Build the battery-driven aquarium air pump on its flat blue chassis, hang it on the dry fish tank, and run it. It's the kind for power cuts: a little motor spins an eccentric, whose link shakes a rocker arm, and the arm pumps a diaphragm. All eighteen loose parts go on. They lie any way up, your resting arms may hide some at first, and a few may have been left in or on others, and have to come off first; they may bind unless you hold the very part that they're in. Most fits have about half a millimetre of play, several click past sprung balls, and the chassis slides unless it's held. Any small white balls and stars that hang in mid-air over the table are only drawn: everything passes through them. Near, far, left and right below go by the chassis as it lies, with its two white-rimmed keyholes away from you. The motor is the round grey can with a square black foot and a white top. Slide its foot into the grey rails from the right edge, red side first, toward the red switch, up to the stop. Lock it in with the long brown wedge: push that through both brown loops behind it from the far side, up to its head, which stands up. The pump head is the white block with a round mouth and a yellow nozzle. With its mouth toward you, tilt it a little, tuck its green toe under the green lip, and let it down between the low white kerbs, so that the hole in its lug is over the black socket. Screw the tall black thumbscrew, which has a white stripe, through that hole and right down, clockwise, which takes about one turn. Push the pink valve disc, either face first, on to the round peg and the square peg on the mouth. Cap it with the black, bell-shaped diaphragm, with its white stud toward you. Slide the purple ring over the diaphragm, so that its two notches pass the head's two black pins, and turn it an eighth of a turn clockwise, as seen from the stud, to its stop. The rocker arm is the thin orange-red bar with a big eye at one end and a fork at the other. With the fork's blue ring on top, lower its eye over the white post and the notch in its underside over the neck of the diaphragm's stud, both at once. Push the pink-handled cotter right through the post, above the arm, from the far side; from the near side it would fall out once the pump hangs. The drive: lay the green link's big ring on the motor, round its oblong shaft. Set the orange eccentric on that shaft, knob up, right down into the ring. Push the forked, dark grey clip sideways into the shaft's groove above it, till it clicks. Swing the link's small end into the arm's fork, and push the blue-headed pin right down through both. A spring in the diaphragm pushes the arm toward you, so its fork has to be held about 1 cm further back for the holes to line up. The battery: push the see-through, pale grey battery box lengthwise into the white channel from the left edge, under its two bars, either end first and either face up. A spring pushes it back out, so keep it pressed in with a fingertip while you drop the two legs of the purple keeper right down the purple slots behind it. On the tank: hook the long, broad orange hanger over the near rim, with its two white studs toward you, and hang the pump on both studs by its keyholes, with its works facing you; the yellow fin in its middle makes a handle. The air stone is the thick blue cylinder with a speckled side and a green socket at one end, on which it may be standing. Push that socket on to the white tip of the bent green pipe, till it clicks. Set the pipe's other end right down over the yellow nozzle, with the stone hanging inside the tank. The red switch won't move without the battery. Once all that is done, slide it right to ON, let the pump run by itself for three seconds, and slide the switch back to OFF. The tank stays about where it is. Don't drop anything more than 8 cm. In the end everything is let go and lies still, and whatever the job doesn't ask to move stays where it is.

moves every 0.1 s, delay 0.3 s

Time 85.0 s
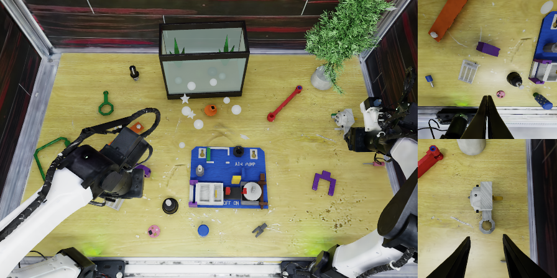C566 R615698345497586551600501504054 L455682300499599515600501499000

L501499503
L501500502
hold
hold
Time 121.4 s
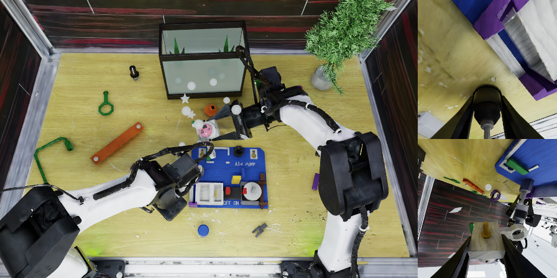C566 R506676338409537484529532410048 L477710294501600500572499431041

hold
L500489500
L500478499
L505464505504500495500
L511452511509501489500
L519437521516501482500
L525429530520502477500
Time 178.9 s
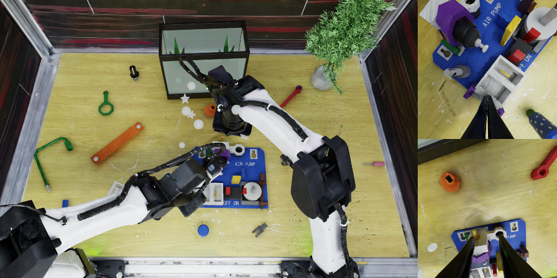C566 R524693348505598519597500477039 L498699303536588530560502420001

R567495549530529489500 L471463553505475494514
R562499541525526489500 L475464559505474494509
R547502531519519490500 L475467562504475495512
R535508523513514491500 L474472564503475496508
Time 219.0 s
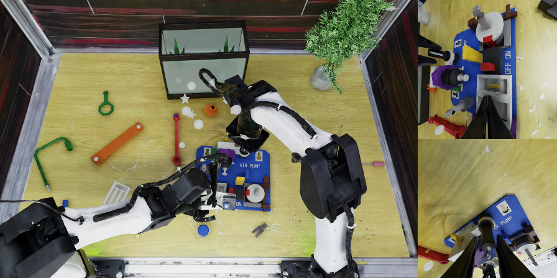C566 R531698335504600495576494436033 L508702303554576537496546411000

R499505500498427504500 L466542473486502518500
R499505500497422505500 L466543472486502518500
R499505501497420505500 L466543472486502518500
R498505501497419505500 L466543473486502518500
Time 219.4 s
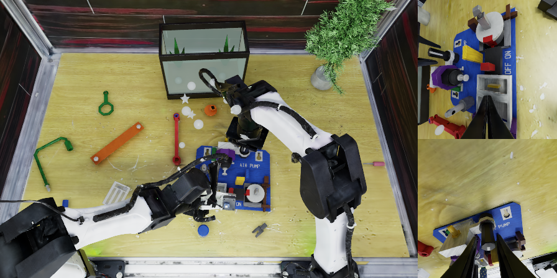C566 R531698335503600495592495461033 L508702303554576537496546411000

R498505501497418505500 L466543473486502518500
R498504501496418505500 L466543473486502518500
R498505501496418505500 L466543472486502518500
R498505501496418505500 L466543473486502518500
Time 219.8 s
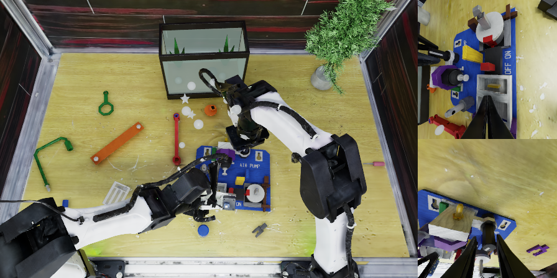C566 R531698335503600495590499543033 L508702303554576537496546411000

R498506500496418505500 L466543473486502518500
R499507499495418505500 L466543473486502518500
R499507499495418505500 L466543473486502518500
R499507499495417504500 L466543473486502518500
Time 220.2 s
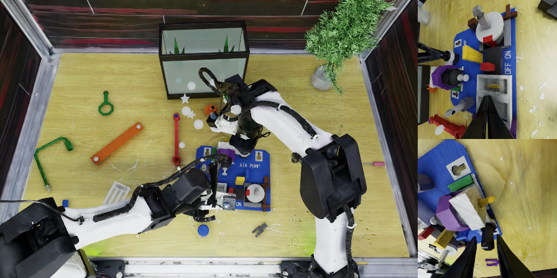C566 R531697335503600495542503591033 L508702303554576537496546411000

R499508498494417504500 L466542473486502518500
R499509498495440503500 L466543472486502518500
R500510497495462501500 L466543472486502518500
R500511496495481500483 L466543472486502518500
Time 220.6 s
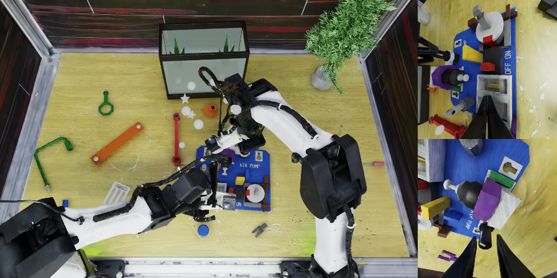C566 R531697335503600495457506590033 L508702303554576537496546411000

R500511496496490500483 L466543473486502518500
R499512497496494500491 L466543473486502518500
R497512499497496501500 L466543473486502518500
R497511499497498501500 L466543473486502518500
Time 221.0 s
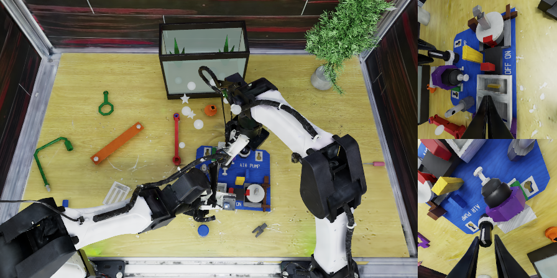C566 R531696335504600495427506568026 L508702303554576537496546411000

R497511499497500501500 L466543473486502518500
R497511499497500501506 L466543473486502518500
R497511499 L466543472486502518500
R497511499 L466543472486502518500
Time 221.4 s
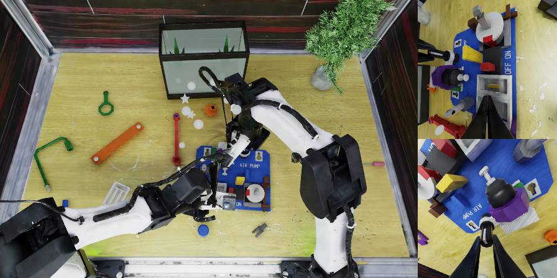C566 R531696335505600495423507564021 L508702303554576537496546411000

R497511499 L466543473486502518500
R497511499 L466543473486502518500
R497511499 L466543473486502518500
R497511499 L466543473486502518500
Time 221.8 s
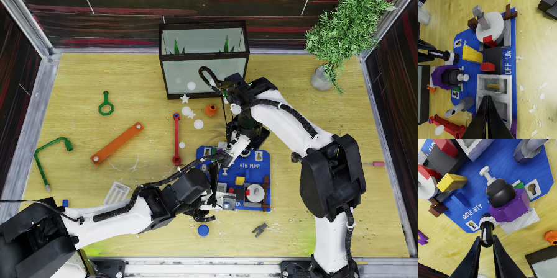C566 R531696335505600494423507563021 L508702303554576537496546411000

R497511499 L466543473486502518500
R497511499498516500500 L466542473486502518500
R497511499499532499500 L466543472486502518500
R497512499499545498500 L466542472486502518500
R498512499500553497500 L466542473486502518500
R500500500500500500500 L466543473486502518500
R500500500500500500500 L466543473486502518500
R500500500500496500500 L466543472486502518500
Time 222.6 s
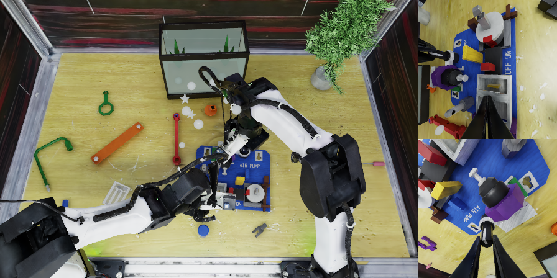C566 R531696335505600494434508575021 L508702303554576537496546411000

L466543473486502518500
L466543473486502518500
L466542473486502518500
L466543472486502518500
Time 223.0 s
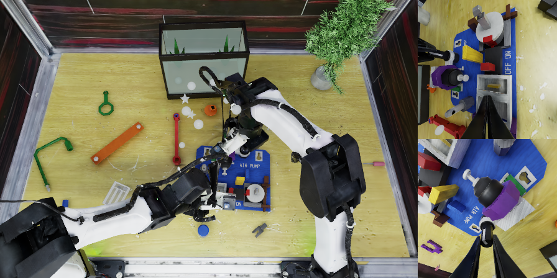C566 R531696335504600494442508581021 L508702303554576537496546411000

L466542473486502518500
L466543473486502518500
L466543473486502518500
R499501500500501500514 L466543472486502518500
R500500500500501500513 L466542473486502518500
R500500500500501500508 L466543473486502518500
L466543473486502518500
L466543472486502518500
L466543472486502518500
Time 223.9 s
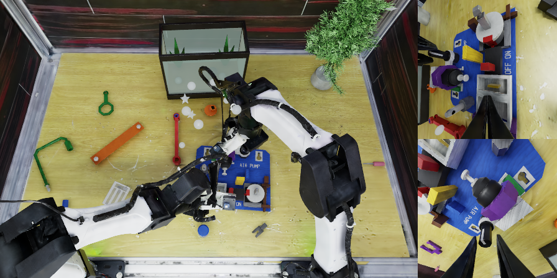C566 R531696335504600494442507581033 L508702303554576537496546411000

L466543473486502518500
L466542473486502518500
R502490496499500499500 L473534479489502515500
R503480494498500499500 L481526484492501511500
R510473496499502499500 L488517490495501507500
R516470498500505500500 L494508496498500503500
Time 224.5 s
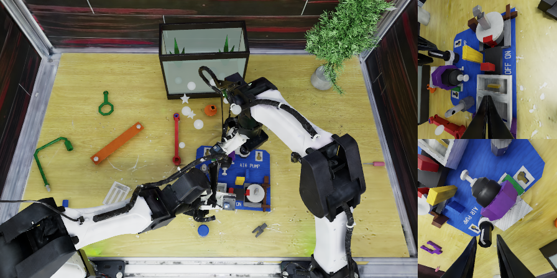C566 R531696335504600494442507581033 L508702303554576537496546411000

R540481497500518497500 L495505498498500502500
R560488499502530494500 L497502501500499501500
R572495499505542492500 L494495499498499503500
R572501501507547490500 L491488497497498505500
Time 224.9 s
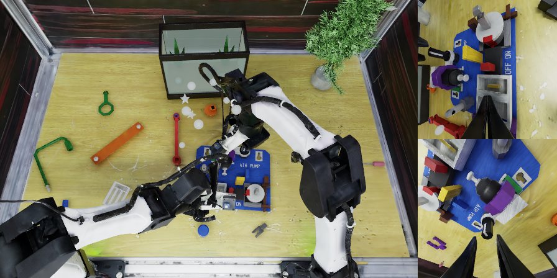C566 R532692335505600492444509583033 L508702303554576537496546411000

R562504503510548489500 L488479502492490502514
R556504506513548488500 L488468509489482497507
R551503507515548488500 L489463522484470494510
R549501507517549488500 L488464531480462493500
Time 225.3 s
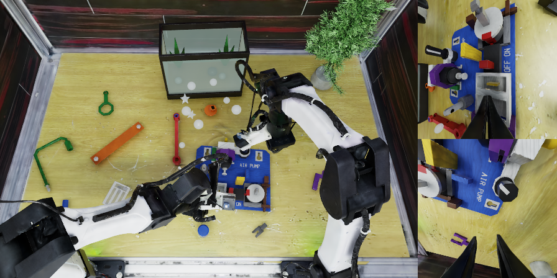C566 R553693334509599489482513598033 L507703303550579536495544410001

R548500508518549488500 L485472533477458494511
R549499508519549487500 L480483529474457496508
R547499508520549487500 L475494523473456499510
R545498507521549487500 L474496520473456500507
